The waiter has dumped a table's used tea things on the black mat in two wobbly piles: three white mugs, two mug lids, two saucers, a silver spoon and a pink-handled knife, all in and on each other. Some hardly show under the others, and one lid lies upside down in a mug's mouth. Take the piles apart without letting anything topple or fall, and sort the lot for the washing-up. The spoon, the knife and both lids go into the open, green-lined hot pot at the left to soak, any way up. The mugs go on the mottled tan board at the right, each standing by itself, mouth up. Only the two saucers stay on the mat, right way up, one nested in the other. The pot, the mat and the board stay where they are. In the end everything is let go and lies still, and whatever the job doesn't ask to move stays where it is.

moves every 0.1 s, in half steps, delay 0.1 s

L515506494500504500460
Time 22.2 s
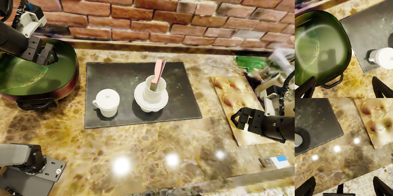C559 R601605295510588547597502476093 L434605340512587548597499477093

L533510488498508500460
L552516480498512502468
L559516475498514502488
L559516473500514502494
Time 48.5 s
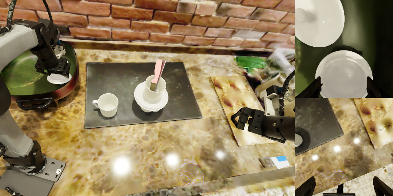C559 R601605295510588547597502476093 L428655357499599511600502499073

hold
hold
hold
hold
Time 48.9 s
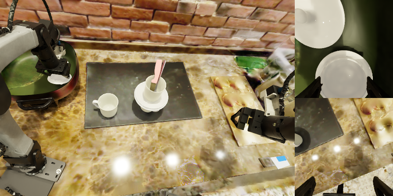C559 R601605295510588547597502476093 L428655358499599512600502499073

hold
L498498498
L498496498
L498496498
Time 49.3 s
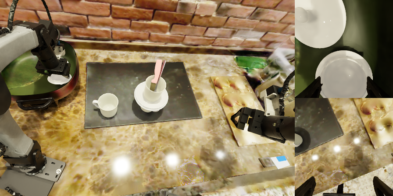C559 R601605295510588547597502476093 L427656358499599512600501501073

L498496500
L498496500
L500496500
L500496500
L500496500
L500496500
L500496500
L500496500
L500496500
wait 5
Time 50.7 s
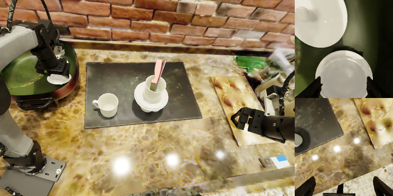C559 R601605295510588547597502476093 L427655358498599512600501501073

hold
hold
L500500500500500500518
L500500500500500500518
L500488500500500500516
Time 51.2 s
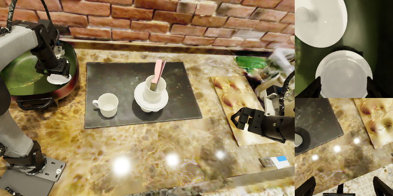C559 R601605295510588547597502476093 L427655358498599512600501501089

L500480500
L500462502502500500500
L500446502
L506432503516500498500
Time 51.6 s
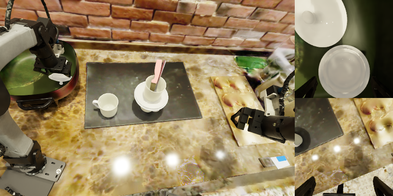C559 R601605295510588547597502476093 L427652359498599514600501501089

L510428503528500495500
L522436501535500488500
L531446504538502481500
L544466513535506476500
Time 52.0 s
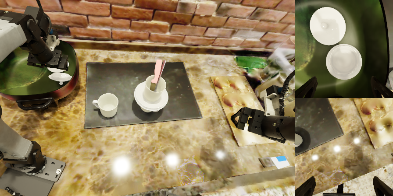C559 R601605295510588547597502476093 L428640358500596528600500501089

L553474520535510470500
L561480525534514466500
L566480526534518464500
L572478528534520462500
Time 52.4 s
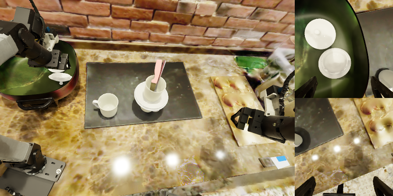C559 R601605295510588547597502476093 L433636357512590543599489497089

L574476528532522462500
L578476527530526460500
L579474525530528460500
L583474522527530458500
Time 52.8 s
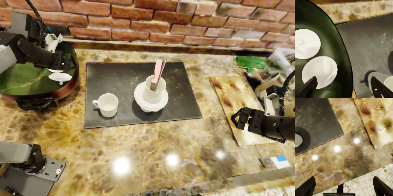C559 R601605295510588547597502476093 L442634359531579553595473485089

L585472520527530458500
L589468518527532458500
L590468515526534461500
L590464513526536461500
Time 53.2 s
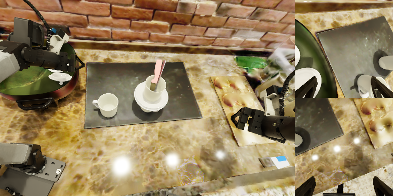C559 R601605295510588547597502476093 L451632360549567555587460471089

L588464512524536461500
L588466508522538461500
L587470504520538463500
L587474504516540464500
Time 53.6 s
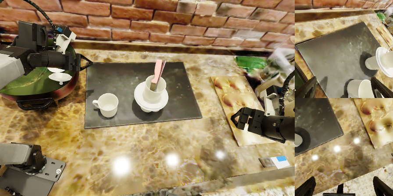C559 R601605295510588547597502476093 L460628360564554554576452457089

L587478500514540464500
L587478500512540466500
L584480496510540467500
L584478494510540469500
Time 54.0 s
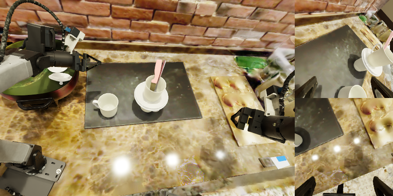C559 R601605295510588547597502476093 L471625360581539544559444442089

L582478492509540471500
L583480490509540471500
L583478490509540473500
L583476490509540473500
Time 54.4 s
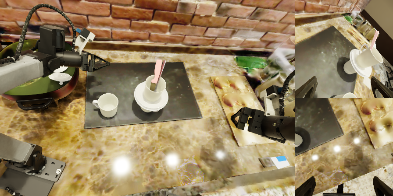C559 R601605295510588547597502476093 L482624359590529532543439433089

L583472490509540475500
L586470492509538475500
L585470490509538477500
L587474488507538477500
